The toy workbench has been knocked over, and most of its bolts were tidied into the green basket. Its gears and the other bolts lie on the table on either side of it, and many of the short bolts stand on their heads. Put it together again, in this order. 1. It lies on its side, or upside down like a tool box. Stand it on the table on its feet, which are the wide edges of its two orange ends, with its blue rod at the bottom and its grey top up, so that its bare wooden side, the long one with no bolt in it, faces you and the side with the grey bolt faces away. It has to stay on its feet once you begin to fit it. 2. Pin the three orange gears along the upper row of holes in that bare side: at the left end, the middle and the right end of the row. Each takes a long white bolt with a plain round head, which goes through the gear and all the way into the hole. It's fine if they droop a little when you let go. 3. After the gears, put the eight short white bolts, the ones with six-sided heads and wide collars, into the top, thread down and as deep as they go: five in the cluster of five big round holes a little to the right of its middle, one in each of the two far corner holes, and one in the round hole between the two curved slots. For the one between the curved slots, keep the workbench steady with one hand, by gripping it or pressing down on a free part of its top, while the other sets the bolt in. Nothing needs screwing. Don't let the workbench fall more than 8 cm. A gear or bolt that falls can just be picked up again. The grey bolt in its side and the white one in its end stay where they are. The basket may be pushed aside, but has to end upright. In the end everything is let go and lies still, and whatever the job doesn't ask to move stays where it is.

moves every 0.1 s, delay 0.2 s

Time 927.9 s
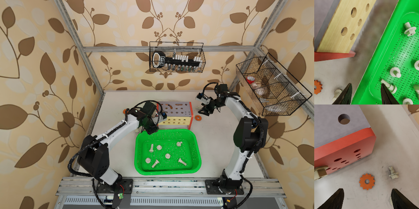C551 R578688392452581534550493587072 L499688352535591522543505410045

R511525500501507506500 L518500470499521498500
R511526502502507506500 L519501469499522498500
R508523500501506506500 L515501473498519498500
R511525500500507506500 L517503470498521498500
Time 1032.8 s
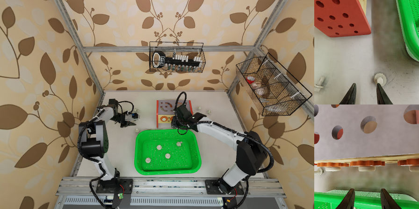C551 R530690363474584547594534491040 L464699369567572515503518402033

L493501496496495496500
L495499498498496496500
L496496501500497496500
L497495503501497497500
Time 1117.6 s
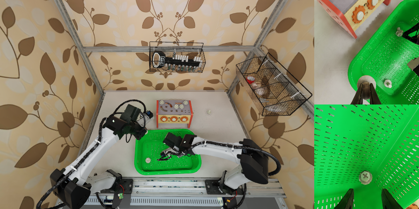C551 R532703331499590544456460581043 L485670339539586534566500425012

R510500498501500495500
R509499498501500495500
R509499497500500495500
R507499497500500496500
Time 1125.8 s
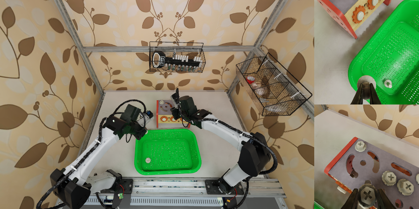C551 R527670379463561570587498549030 L485670339539586534566500425011

R492483512506500506490
R492483512506500506490
R493483510506500506490
R493483509506500505490
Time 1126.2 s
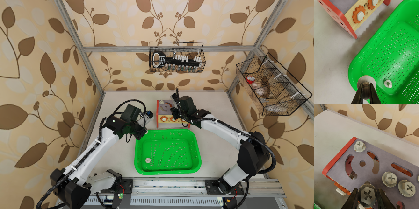C551 R527671380463561570588499548030 L485670339539586534566500425011

R493483508506500505490
R493483508506499505490
R493483508506499505490
R494483508505499505490
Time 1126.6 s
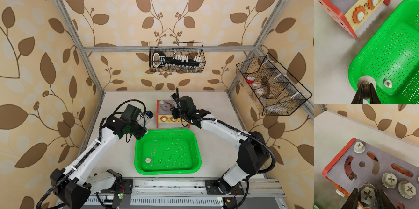C551 R527671381462560570588499548030 L485670339539586534566500425011

R495485506504500504490
R496488505503500503490
R497490503503500502490
R498494501
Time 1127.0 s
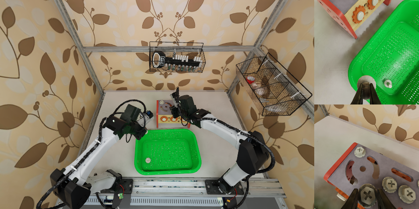C551 R526669382461557572588500548030 L485670339539586534566500425011

R499498500
hold
hold
R501502500499500499490
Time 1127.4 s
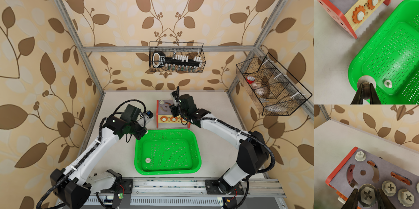C551 R525667383460555573588501548030 L485670339539586534566500425011

R501506501498500498490
R502508501497500498490
R502511500497500497490
R503513499497500497490
R503511499497500498490
R503510498498500498490
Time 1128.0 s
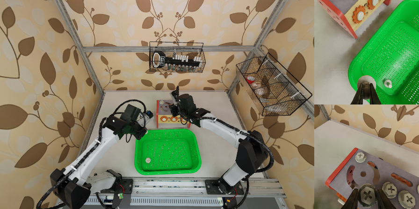C551 R525667384460555573588501548030 L485670339539586534566500425011

R503509498498500498490
R503509498498500498490
R503509498498500498490
R503509498498500498490
R503509498498500498490
R503509498498500498490
R503509498498500498490
R502508498
R502506498
R501504498
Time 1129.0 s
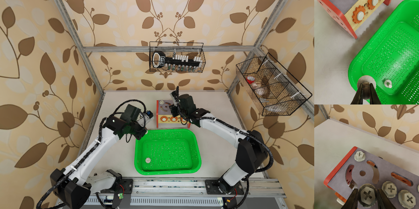C551 R525668384460556573588501548030 L485670339539586534566500425011

R501503499
hold
hold
hold
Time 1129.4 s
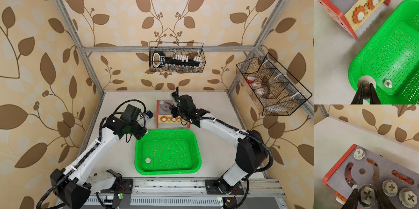C551 R525670383461557572588501548030 L485670339539586534566500425011

R500504500
R500507500
R500509500
R499507502
R499510501
R498510501
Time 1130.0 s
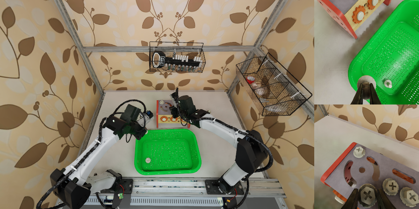C551 R526672383461558572588500548030 L485670339539586534566500425011

R497508500
R497508500
R496508500501499500490
R496506500
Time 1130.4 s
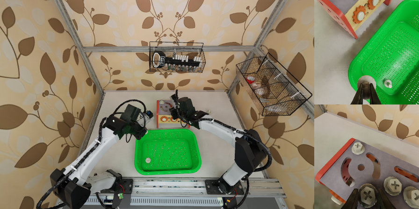C551 R526675383461558571588500548030 L485670339539586534566500425011

R497503500
R497500501
R497498501
R497498501
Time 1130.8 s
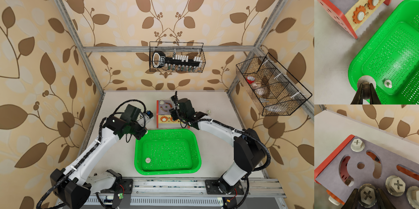C551 R526678383461559571588500548030 L485670339539586534566500425011

R497498501
R498498501
R498498501
R498498501
R499498501
R499498500
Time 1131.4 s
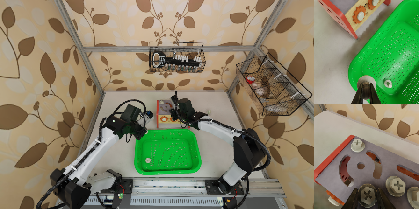C551 R526678383461558571588500548030 L485670339539586534566500425011

R499498500
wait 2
R500499499500500500514 L504497504502496495490
R500499499500500500514 L507493509505493489490
R499499500500500500513 L511490512507490485490
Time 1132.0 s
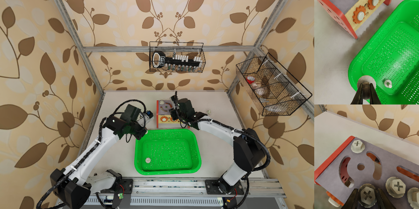C551 R526677383461558572588500548030 L485670339539585535566500425011

L512489512508489482490
R502484497500501504500 L514487512507490481490
R504470495500502507500 L515487512507492480490
R506462494500502508500 L515488511506494482490
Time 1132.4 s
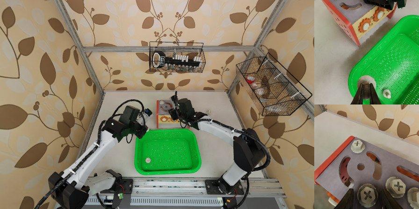C551 R526677383461558572588500548043 L487668343544578544572497431011

R506459494500503515500 L515487511506494481490
R505459496501504523500 L516485512507493479490
R504466496500505528500 L517483513508493477490
R504473497500505530500 L517481514508494476490
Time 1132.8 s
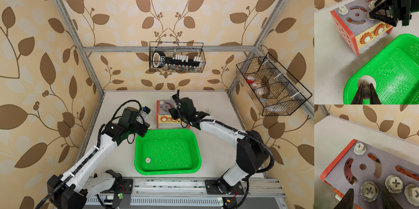C551 R526673381458556571588506547043 L490666346551569551577489437011

R502474497499504531500 L518478515509495475490
R500470498500503533500 L518476515509496474490
R500465498501502534500 L518475515509496474490
R500462498502501535500 L518473515510497473490
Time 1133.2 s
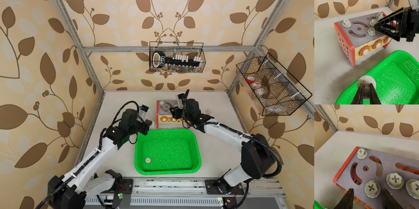C551 R527670380449547572586529542043 L494664350559555559579478443011

R500461498502499535500 L517472515510498473490
R500460497502498535500 L517473514510499473490
R501459497501497535500 L518474514510500473490
R501458495501495534500 L518475514509501473490
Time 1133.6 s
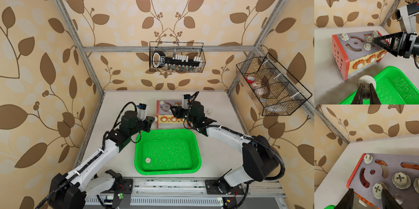C551 R527667380439533572575553539043 L498661355566538565575463445011

R501457495502494534500 L517474514509502473490
R501459494502492533500 L517472512510503473490
R501461493501491532500 L516471511511504473490
R501464493500489531500 L515470509511505473490
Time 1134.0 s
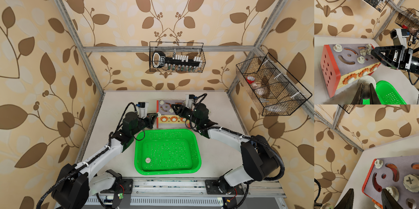C551 R527662379430515570555574538043 L503658361571520568567450445011

R501469494498487530500 L514470508511506473490
R502473493497485528500 L513468506511507473490
R502474492497483527500 L513468505512507473490
R502474491497483524500 L511469503511508475490
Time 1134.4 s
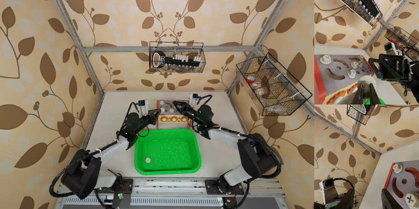C551 R527654378423495564528587541043 L507655366574500567553439442011

R502477491499486519500 L508471499511507480490
R499480491499489514500 L506469496511506483490
R497482492500491510500 L504467495511506485490
R495486494500493508500 L504470496510505487490
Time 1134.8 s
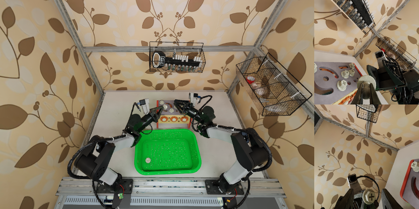C551 R527649376417480553503592539043 L511653370575484564539431438011

R494488496500494506500 L505475497509505489490
R494488497500494506500 L505480497508505490490
R493487497500494506500 L505482498507505491490
R494487498501496505500 L504484496506504492490
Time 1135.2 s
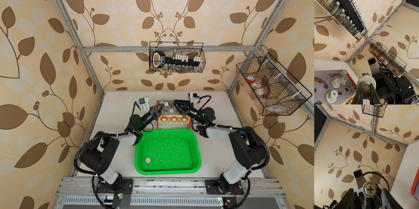C551 R526647374416475547494593537043 L512648371574473561530431434011

R496488499501497504500 L502485495506503494490
R498490500502499503500 L502486494505503496490
R499491501 L501488495505502497490
R499492502 L501490495504502498490
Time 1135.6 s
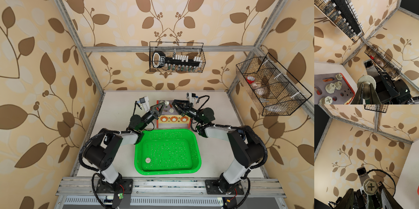C551 R525646373415473544489593536043 L513647372574468559524431432011

R499493503 L501491495504502498490
R499494503 L501493496503502499490
R499496502 L501495498
L501498499
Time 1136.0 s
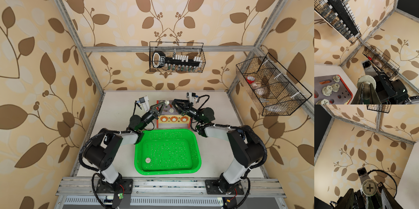C551 R525645373415471543488592537043 L513645371574465558523432430011

hold
hold
L500502501
hold
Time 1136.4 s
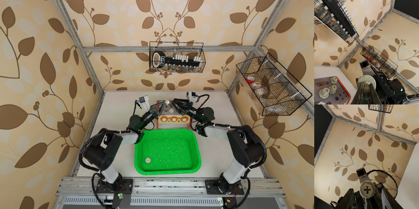C551 R524644374415470543487592538043 L513644370575464556521433429011

L500502501
hold
L500502501
hold
R495500499
R491500498500500499500
R488500497
R492502499
R494503500
R494504501
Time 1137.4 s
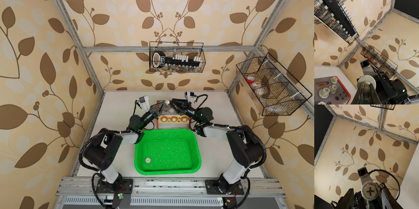C551 R522643372415469542486591538043 L513644370575464556521433429011

R492503500499500498500
R491503500
R492503500
R495504501
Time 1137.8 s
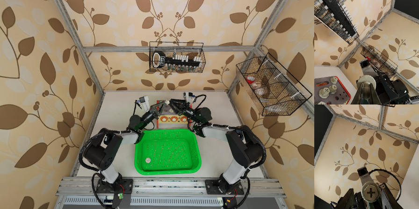C551 R519643372415469542486591538043 L513644370575464556521433429011

R497504501
R499504502
R500504502
R500504502
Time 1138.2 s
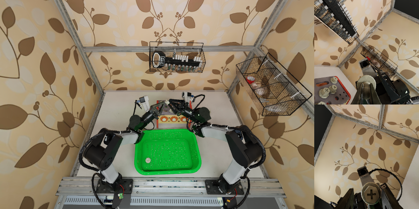C551 R518643372414470542486592538043 L513644370575464556521433429011

R500504501
R499503501
R500503501
hold
hold
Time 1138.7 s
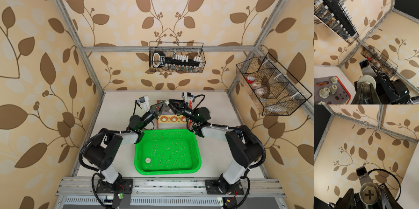C551 R518643372414471542487592537043 L513644370575464556521433429011

hold
hold
R500500500500500499460
R500500500500500499460
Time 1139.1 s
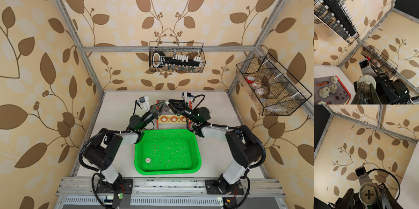C551 R518644372414471542488592537043 L513644370575464556521433429011

R500499500501500500471
R500499499501500500471
R500499499501500500471
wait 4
L500501500500500500524
L500501500500500500524
L500500500500500500519
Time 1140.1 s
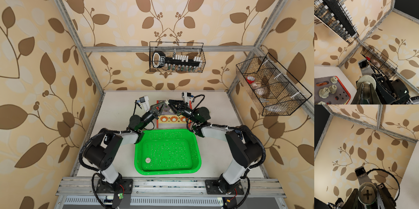C551 R518644372414472543488592537030 L513644370575464556521433429013

hold
hold
hold
L488505492499499502500
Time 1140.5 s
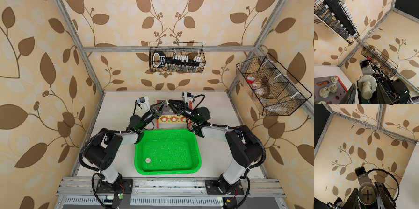C551 R518644372414472543489592538030 L514644370575465556521433429034

L476511484498498505500
L471512480497497506500
R512501505500502498490 L477508475498497511500
R523502509501505495490 L487509472497498517500
R521505508503508490490 L493519470494499523500
